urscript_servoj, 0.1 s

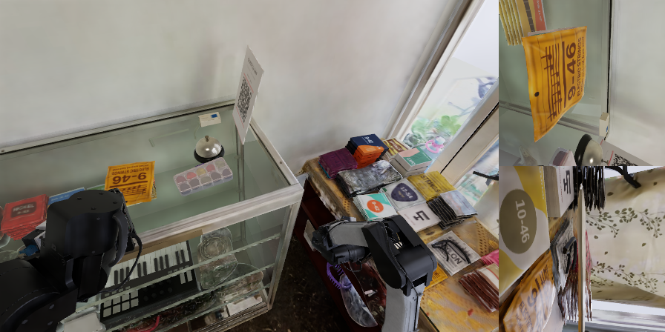R joints 20 116 58 -68 80 37, 296 -379 98, 24 -96 -14, 3 -14 99, 3. L joints -33 63 110 -82 -42 -114, 216 304 464, 88 22 -41, 40 9 91, 44. Camera -70 59 862, 69 -2 -73, -3 -100 0
servoj([0.3450, 2.0182, 1.0083, -1.1933, 1.4002, 0.6417]) # right
rq_move(247) # right
servoj([-0.5825, 1.0915, 1.9261, -1.4243, -0.7291, -1.9829]) # left
rq_move(136) # left

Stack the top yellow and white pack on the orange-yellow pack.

servoj([0.3476, 2.0275, 1.0134, -1.2250, 1.3905, 0.6593]) # right
rq_move(255) # right
